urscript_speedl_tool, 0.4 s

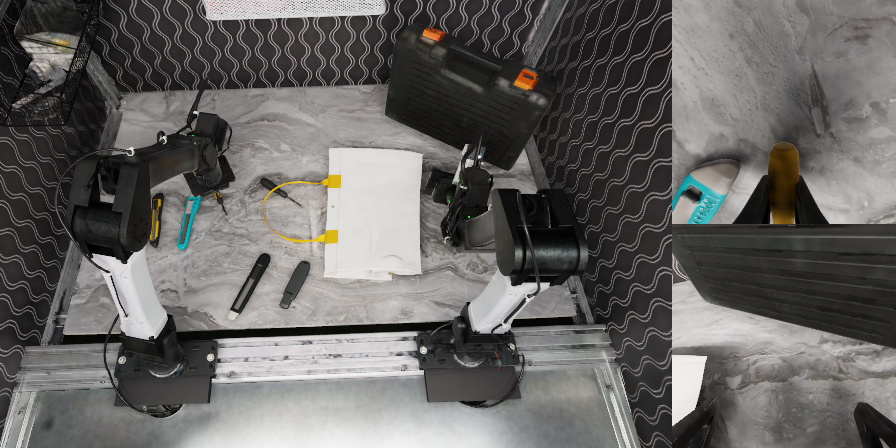R 271 820 565, 7 43 90, 98 16 -15, 95. L -311 861 565, -18 94 30, 88 2 48, 18. Camera 885, -1 88 47, 100 1 0

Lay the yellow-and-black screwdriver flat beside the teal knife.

speedl(in_tool([0.000, 0.000, 0.000, 0.00, 0.00, 0.00]), a=5) # right
rq_move(0) # right
speedl(in_tool([0.001, 0.000, -0.001, 0.01, 0.00, 0.01]), a=5) # left
rq_move(237) # left
